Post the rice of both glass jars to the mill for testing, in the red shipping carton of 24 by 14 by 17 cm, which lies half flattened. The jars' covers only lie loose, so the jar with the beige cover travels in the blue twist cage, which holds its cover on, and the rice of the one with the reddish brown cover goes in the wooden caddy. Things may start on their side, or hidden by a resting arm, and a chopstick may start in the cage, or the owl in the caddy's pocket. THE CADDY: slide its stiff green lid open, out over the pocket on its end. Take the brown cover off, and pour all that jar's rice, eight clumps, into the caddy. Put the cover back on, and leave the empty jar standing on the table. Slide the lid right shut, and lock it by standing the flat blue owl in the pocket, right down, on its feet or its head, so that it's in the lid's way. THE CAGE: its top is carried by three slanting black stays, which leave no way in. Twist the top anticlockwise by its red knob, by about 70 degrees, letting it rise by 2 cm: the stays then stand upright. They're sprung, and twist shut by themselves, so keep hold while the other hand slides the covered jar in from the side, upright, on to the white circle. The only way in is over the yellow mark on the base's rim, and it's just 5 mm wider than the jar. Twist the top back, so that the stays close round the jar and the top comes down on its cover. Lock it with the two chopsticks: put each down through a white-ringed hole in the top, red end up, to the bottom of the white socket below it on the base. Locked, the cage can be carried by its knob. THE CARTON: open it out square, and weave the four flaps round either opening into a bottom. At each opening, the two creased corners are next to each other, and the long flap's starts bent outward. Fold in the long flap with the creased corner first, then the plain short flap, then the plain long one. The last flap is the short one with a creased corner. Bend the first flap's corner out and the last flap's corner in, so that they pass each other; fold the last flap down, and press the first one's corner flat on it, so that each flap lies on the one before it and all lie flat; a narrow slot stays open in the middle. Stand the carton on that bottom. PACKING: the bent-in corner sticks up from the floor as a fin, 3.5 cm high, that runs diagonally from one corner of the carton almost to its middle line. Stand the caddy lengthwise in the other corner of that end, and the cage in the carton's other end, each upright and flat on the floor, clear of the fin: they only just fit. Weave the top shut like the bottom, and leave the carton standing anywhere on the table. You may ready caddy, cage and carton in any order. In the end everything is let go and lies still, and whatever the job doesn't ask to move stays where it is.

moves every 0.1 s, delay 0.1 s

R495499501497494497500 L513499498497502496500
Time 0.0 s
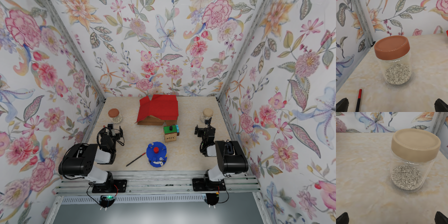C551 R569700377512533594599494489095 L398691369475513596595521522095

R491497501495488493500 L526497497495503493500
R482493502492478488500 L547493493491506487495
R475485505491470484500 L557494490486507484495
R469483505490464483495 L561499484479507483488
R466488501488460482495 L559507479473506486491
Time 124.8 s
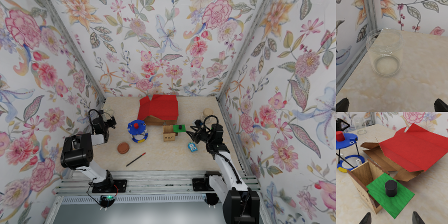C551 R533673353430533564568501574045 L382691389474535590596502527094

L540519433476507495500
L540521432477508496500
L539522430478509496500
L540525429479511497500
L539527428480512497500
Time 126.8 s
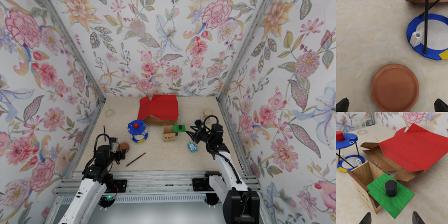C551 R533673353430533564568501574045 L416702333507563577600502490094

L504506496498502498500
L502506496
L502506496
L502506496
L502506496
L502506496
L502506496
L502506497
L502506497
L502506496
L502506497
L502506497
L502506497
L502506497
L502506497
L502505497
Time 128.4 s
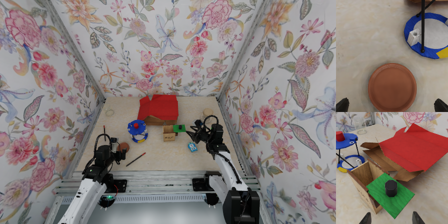C551 R533673353430533564568501574046 L417702333508564577599501489094

L502504497
L501502498
hold
hold
hold
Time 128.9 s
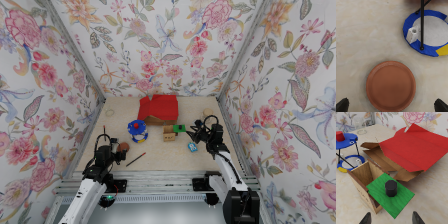C551 R533673353430533564568501574046 L417703333509564576599500488094

L501510504
L501518509
L501524514
L501520519
L501511523506500500500
L502503525509500500500
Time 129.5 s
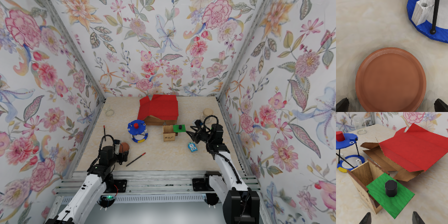C551 R533673353430533564568501574046 L417715333508571570599500489094

L503497525510501499500
L502499522509501499500
L502499515507500499495
L502499509505500499495
L501499503503500500494
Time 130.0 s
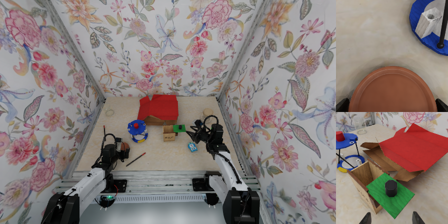C551 R533673353430533564568501574046 L418717340509566575599500488091

L501499501501500500494
L501499501501500500494
L501499501501500500494
L501499501500500500494
L501499501500500500495
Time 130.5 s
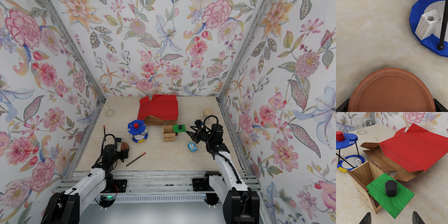C551 R533673353430533564568501574046 L418717340509565575599500488084

L501499501501500500495
L501499501501500500507
hold
hold
hold
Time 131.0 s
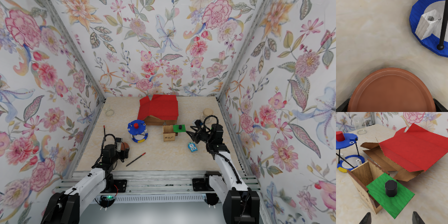C551 R533673353430533564568501574046 L418717340509565576599500488084

L500491499
L500484496
L498472493
L496462493
L490461500496498500500
L484469505493496500500
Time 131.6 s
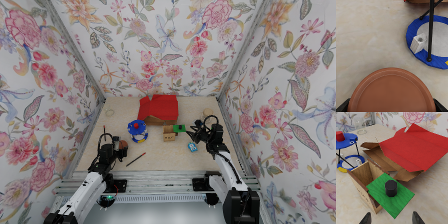C551 R533673353430533564568501574046 L417706340509560580599500489084

L477479518492494501500
L473481532495494501500
L470479545498494501500
L467471555503494501500
L467463562507494501500
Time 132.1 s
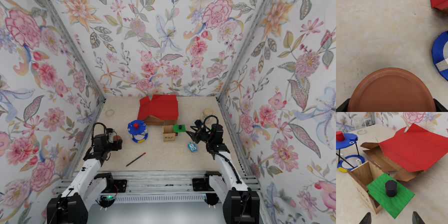C551 R533673353430533564568501574046 L406702348499570571600499502084

L466460564509493502500
L465460564509493502500
L463464562507492502500
L461467560505491502500
L460469559504490502500
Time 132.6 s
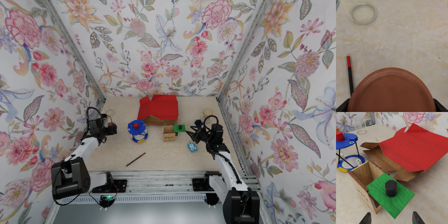C551 R533673353430533564568501574046 L393692372492568573599499512084

L460471557503489502500
L460475553502488501500
L463484546500489500500
L466492541499489500500
L475504529498492500500
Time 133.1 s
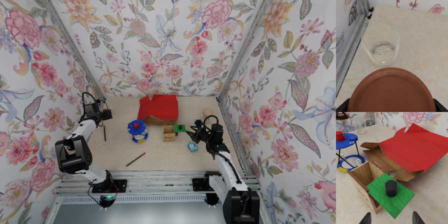C551 R533673353430533564568501574046 L379682395482564574597500523084

L482512520498495500500
L488514511498497500500
L489509511
L490499511502497501500
L490493510503497501500
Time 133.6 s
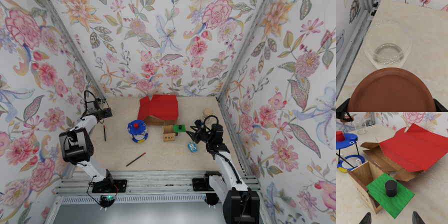C551 R533673353430533564568501574046 L375689400481568570596500527084

L491490509504498502500
L491490509504498502500
L492492508503498502500
L492492507503498501500
L492492507503498501500
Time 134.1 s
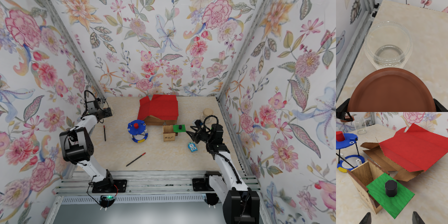C551 R533673353430533564568501574046 L375689401480568571596499528084

L492493507503498501500
L492493507503499501500
L492493507503499501500
L492493507503499501500
L493493507503499502500
L493493507503499502500
L494494507
L494495506
L495495505
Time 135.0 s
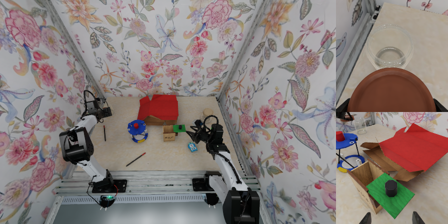C551 R533673353430533564568501574046 L374688402479567572596499528084

L495495505
L495495505
L495495505
L495495505
L495495505
L495496504
L496498502
L497500501
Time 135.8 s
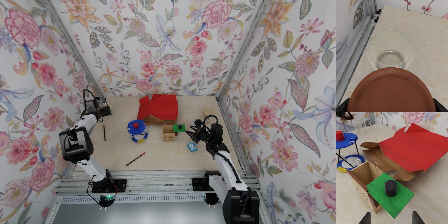C551 R533673353430533564568501574046 L373687403479566572596500529084

hold
hold
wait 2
L497497513504500501500
L493495525509500503500
L490497533513500504500
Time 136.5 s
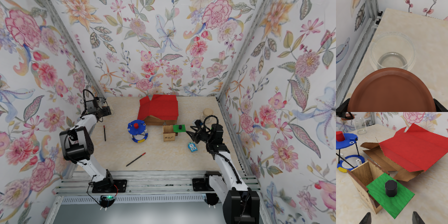C551 R533673353430533564568501574046 L372687405478564573596500529084

L490498534514500504500
L492500530514500504500
L493500527513500504500
L495501519512500503500
L498504512510500503500
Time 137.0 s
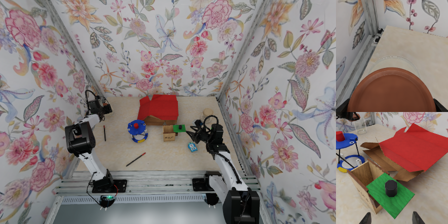C551 R533673353430533564568501574046 L368690416475553581596500529084

L499507506509500502500
L501514501507500502500
L502515499504500501500
L502511499
L502508498
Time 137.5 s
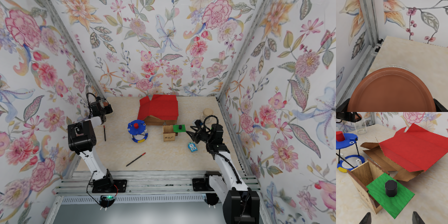C551 R533673353430533564568501574046 L367691419473543586596500529084

L503509497
L503509496
L503510496
L504511496
L503511495
L503511495
L504511496497501499500
L503511495497501499500
L504511495497501499500
L504511495497501499500
L504511495497501499500
L504511496497501499500
L503511495497501499500
L503511496
L503511496
L504510496
L503510496
L503510496
L503510496
L504510496
L503510496
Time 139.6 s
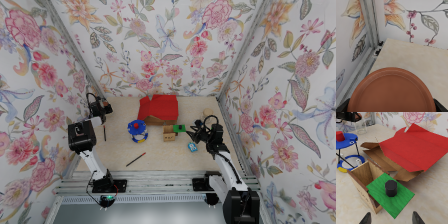C551 R533673353430533564568501574046 L367691419473542587595500530084

L503509496
L503509497
L503509497
L503509497
L502510500497500499500
L501512503496500498500
L500513507495501498500
L498513509494500498500
L498513509492500498500
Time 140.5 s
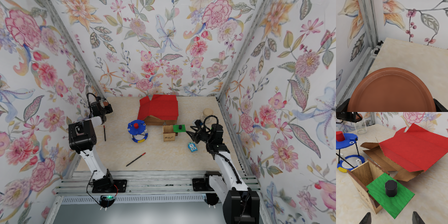C551 R533673353430533564568501574046 L367692421474542587596500529084

L498514508491500497500
L499516507487500496500
L499518505485500495500
L500520501482500495500
L502522497481500494500
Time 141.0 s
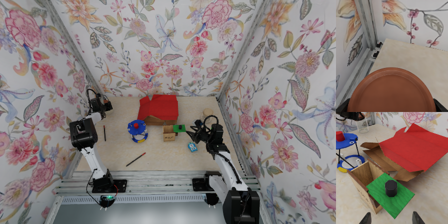C551 R533673353430533564568501574046 L365692426475548584596500529084

L503519492485500495514
L504516488489500497511
L504515488492500497507
L503509492495500498500
L504497489496500499500
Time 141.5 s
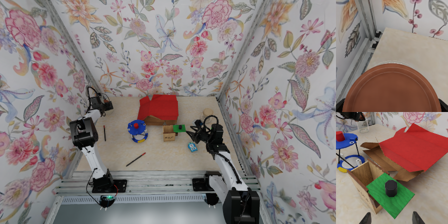C551 R533673353430533564568501574046 L365695425476558578596500529094

L506488485497500499500
L508479476
L510467470
L512455465
L512452463503500501500
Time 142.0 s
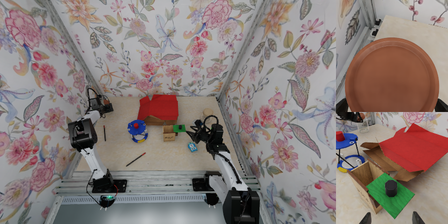C551 R533673353430533564568501574046 L368694419477563575596500529094

L509465473
L506479484
L503492493
L503498494
L502497494
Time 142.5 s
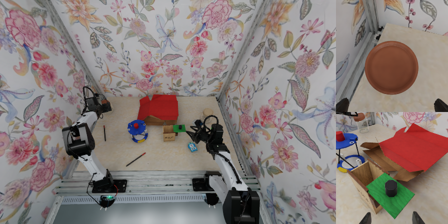C551 R533673353430533564568501574046 L370684412477560577596500529094

L502497494
L502497494
L502496494
L502496494
L502496495
L502496495
L502496495
L502496495
L502504493500500500495
L502511492501500500495
L502515493503500501494
L500510498506500502494
L498502505508500502494
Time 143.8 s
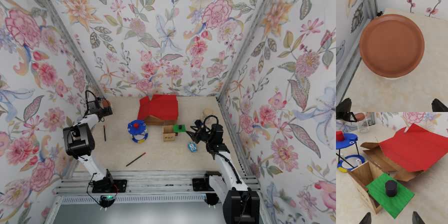C551 R533673353430533564568501574046 L371693408478564574596500529087

L496498509509500503494
L495495515508500502494
L494499516505500502494
L494502517503500501494
L494500519503500501494
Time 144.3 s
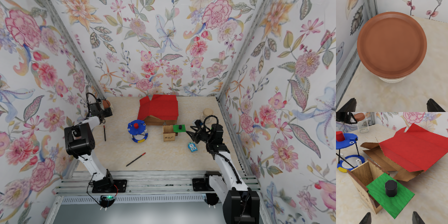C551 R533673353430533564568501574046 L370695409477560577596500529077

L493495519504500501494
L494493519504500501494
L494494518503500501494
L494496517502500501494
L496498513502500500494
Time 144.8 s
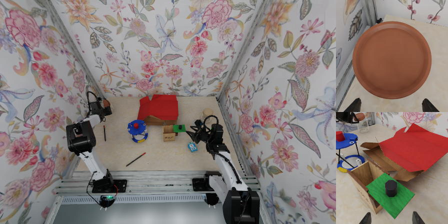C551 R533673353430533564568501574046 L369695415476559578596500529066

L497500508501500500494
L500498498500500500494
L502495491500500500494
L503486490499500500494
L503474491499500500494
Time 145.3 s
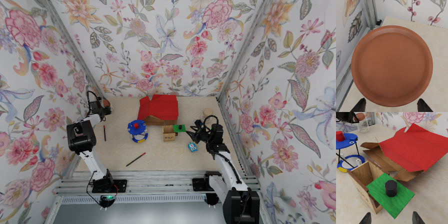C551 R533673353430533564568501574046 L369696415476559577596500529056

L501458497500500500506
L500450502501500500508
L500458503502500500505
L501473500
L502487497
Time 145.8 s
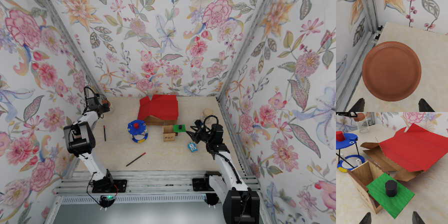C551 R533673353430533564568501574046 L369686414477560576596500529060

L501491498
L501489500
L500487501
L500487502
L500486502
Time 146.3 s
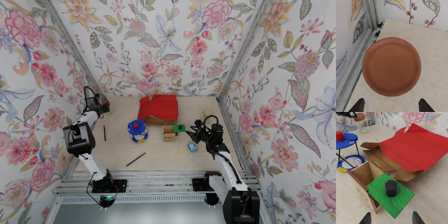C551 R533673353430533564568501574046 L369687413477562575596500529060

L500486502
L500486502
L500486502
L500486502
L500486502
L500487502
L500489502
L500494501
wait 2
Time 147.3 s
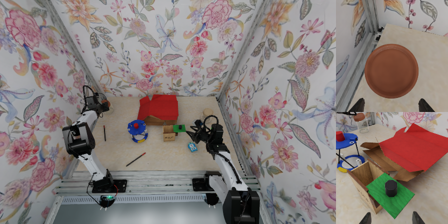C551 R533673353430533564568501574046 L369684414477560576596500529060

hold
L500507498500500500495
L501515495501500501495
L502522492502500501494
L502528490502500501494
L502524494503500501494
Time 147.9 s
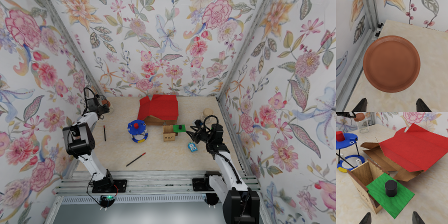C551 R533673353430533564568501574046 L370688411477561576596500529053

L500518498505500501494
L498510505505500502494
L497507509504500501494
L496507512503500501494
L496510513501500500494
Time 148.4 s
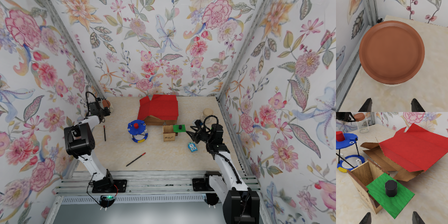C551 R533673353430533564568501574046 L370692410476558578596500529042

L495512515500500500494
L495515514499500500494
L496517512499500500494
L496518511498500499495
L496518511
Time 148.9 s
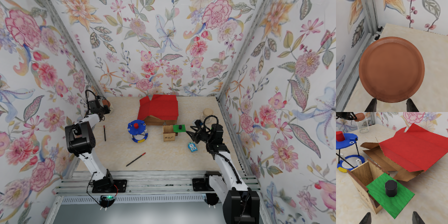C551 R533673353430533564568501574046 L369691415476556579596500529032

L496518512
L497520508497500499500
L498522504496500499500
L499523501495500499500
L499523500495500499500
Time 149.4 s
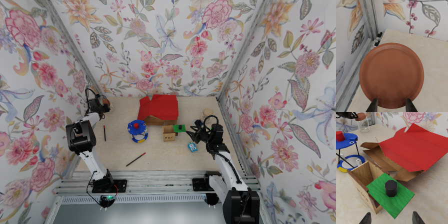C551 R533673353430533564568501574046 L368689418475554580596500529031

L499523500496500499500
L499524500496500499500
L499523500496500499500
L499524500496500499500
L499523500496500499500
L499523500496500499500
L499524500496500499500
L499523500496500499500
L499524500496500499500
L500500500500500500500
hold
hold
hold
hold
hold
L500500500
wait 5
L502497494
L504494488
L505497483505500501500
L505504481508500503500
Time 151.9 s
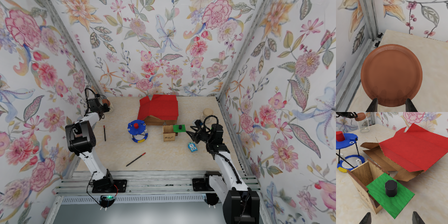C551 R533673353430533564568501574046 L368687417475554581596500529031

L504514485513500504500
L502517492518500505500
L500513499517500505500
L498508506515500505500
L496505511511500504500
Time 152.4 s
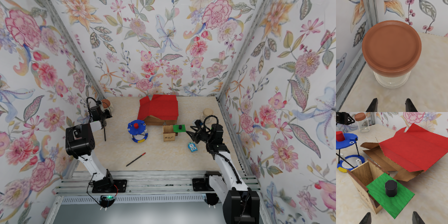C551 R533673353430533564568501574046 L370693410474543586596500529031

L497512509506500502500
L498515506
L498513505
L498511504
L498510504
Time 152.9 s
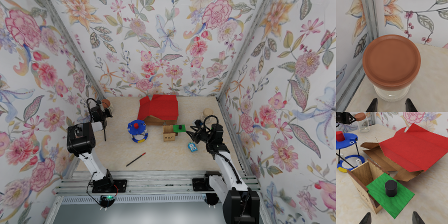C551 R533673353430533564568501574046 L369692413473535589596500529031

L499513503
L499514502
L499514502
L499515502
L499514502
L499514502
L499515502
L499515502
L499514502
L499514502
L499514502
L499514502
L499514502
L499512501
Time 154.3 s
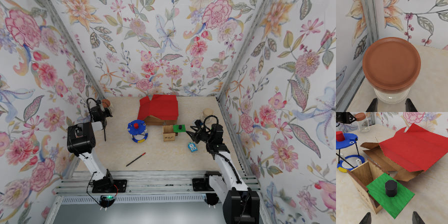C551 R533673353430533564568501574046 L369692414473535590596500529031

L499506501
hold
hold
hold
hold
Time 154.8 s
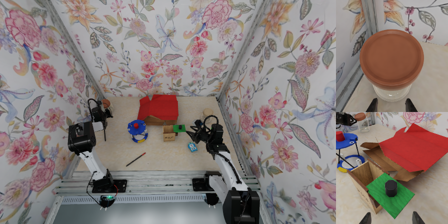C551 R533673353430533564568501574046 L369695414473536589596500529031

hold
hold
hold
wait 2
L499501503
L498500507
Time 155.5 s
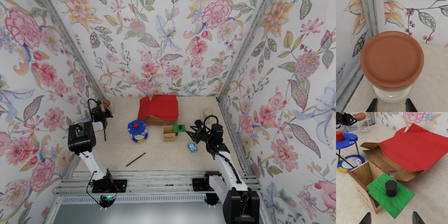C551 R533673353430533564568501574046 L369694414473536589596500529031

L498499509
L498499509
L498501507
L498504507497500499500
L499507506496500499500
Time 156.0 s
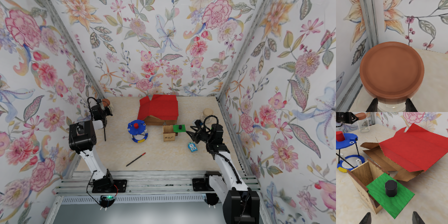C551 R533673353430533564568501574046 L367692418472533590596500529031

L499509505496500499500
L499510504496500499500
L499510505496500499500
L500508503496500499500
L501508500496500499500
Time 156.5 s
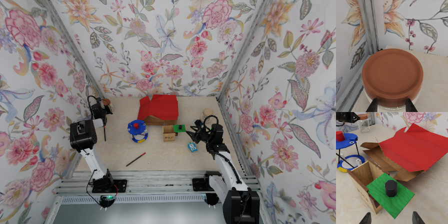C551 R533673353430533564568501574046 L366692422472533590596500529031

L502509498496500499500
L502509498496500499500
L502509498496500499500
L502509498496500499500
L502509498496500499500
L502509498496500499500
L502508498496500499500
L501505498
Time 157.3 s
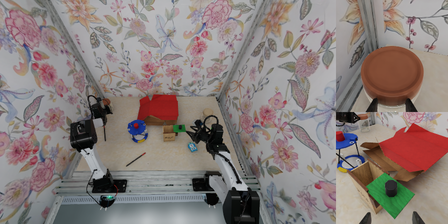C551 R533673353430533564568501574046 L366693422473535590596500529031

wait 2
L501498501
L501498501
L501498501
L501498500
L501498500
hold
L501498500
L501498500
R488508510500499500505 L503497492
R476515521500498500505 L506496484
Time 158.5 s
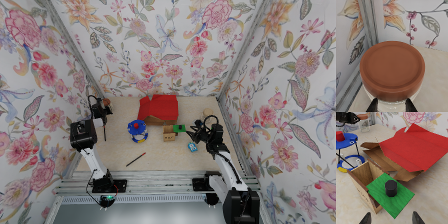C551 R533673353430533564568501574047 L367694421473537589596500529031

R478514519 L508495476
R491508515 L509487472
R502496508504504501500 L533472479503508492500
R503491506505503501500 L557464485501516483500
R502494503503502501500 L577463487498523479508
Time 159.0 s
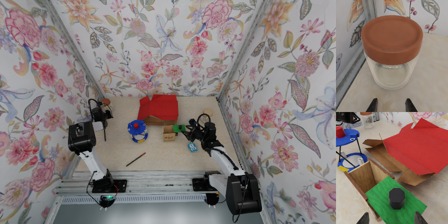C551 R526678357428534560564502576050 L371697412476543587596498528031

R502497502 L592471485493528478508
R502497501 L596481480490531481518
R502498501 L593485477488532485513
R502498501 L589481475490534489519
R502498501 L588474473493535493513
